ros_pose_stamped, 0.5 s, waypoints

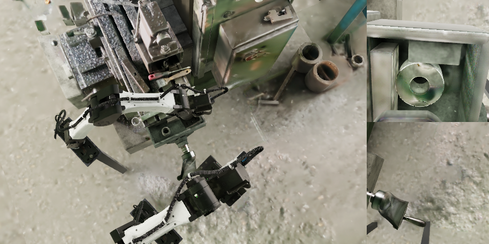R 275 -276 305, 46 1 -89, 0 -100 -2, 94. L 386 -22 32, 15 -6 -99, -28 -96 2, 19. Camera 122 -257 1290, 18 18 -97, 71 -70 0
right_pose: {position: {x: 0.2755, y: -0.2758, z: 0.3051}, orientation: {x: -0.972, y: 0.004, z: -0.234, w: 0.007}}
right_gripper: {position: 0.0940}
left_pose: {position: {x: 0.3861, y: -0.0224, z: 0.0324}, orientation: {x: 0.987, y: -0.140, z: 0.079, w: 0.019}}
left_gripper: {position: 0.0187}

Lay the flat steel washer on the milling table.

right_pose: {position: {x: 0.2755, y: -0.2758, z: 0.3052}, orientation: {x: -0.972, y: 0.004, z: -0.234, w: 0.007}}
left_pose: {position: {x: 0.3645, y: 0.0411, z: 0.0724}, orientation: {x: 0.991, y: 0.017, z: 0.133, w: 0.009}}
left_gripper: {position: 0.0119}
